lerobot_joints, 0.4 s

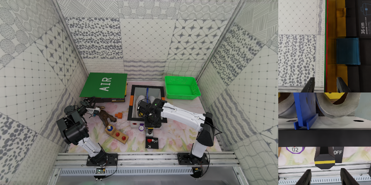R joints 60 103 94 -81 1 63, 170 -21 156, 0 0 -100, -6 -100 0, 46. L joints 39 99 34 66 72 90, 371 403 183, 85 -53 1, 1 0 -100, 35. Camera -132 80 886, 63 -2 -77, -1 -100 2
{"right_j1.pos": 59.8, "right_j2.pos": 102.8, "right_j3.pos": 94.2, "right_j4.pos": -81.2, "right_j5.pos": 0.5, "right_j6.pos": 62.9, "right_grip.pos": 51, "left_j1.pos": 39.4, "left_j2.pos": 99.3, "left_j3.pos": 34.4, "left_j4.pos": 66.0, "left_j5.pos": 71.6, "left_j6.pos": 90.0, "left_grip.pos": 38}

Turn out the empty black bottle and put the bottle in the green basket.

{"right_j1.pos": 59.9, "right_j2.pos": 103.3, "right_j3.pos": 90.8, "right_j4.pos": -76.1, "right_j5.pos": 0.5, "right_j6.pos": 62.5, "right_grip.pos": 51, "left_j1.pos": 39.4, "left_j2.pos": 99.3, "left_j3.pos": 34.4, "left_j4.pos": 66.0, "left_j5.pos": 71.6, "left_j6.pos": 90.0, "left_grip.pos": 39}
